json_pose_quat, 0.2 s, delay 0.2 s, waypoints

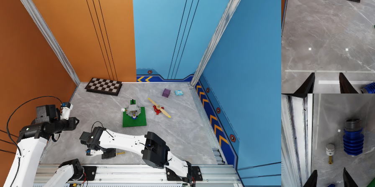R 97 108 83, 0 -5 -100, 98 17 -1, 44. L 236 340 189, 56 -1 -83, 0 -100 1, 43. Camera -54 -64 796, 64 1 -77, 0 -100 -1
{"right": {"position": [0.097, 0.108, 0.083], "rotation": [0.017, 0.643, 0.766, -0.021], "gripper": 0.044}, "left": {"position": [0.236, 0.340, 0.189], "rotation": [0.006, 0.957, 0.001, 0.291], "gripper": 0.043}}

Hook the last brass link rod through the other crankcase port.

{"right": {"position": [0.100, 0.120, 0.039], "rotation": [0.005, 0.640, 0.769, 0.005]}, "left": {"rotation": [0.001, 0.958, 0.005, 0.288], "gripper": 0.044}}
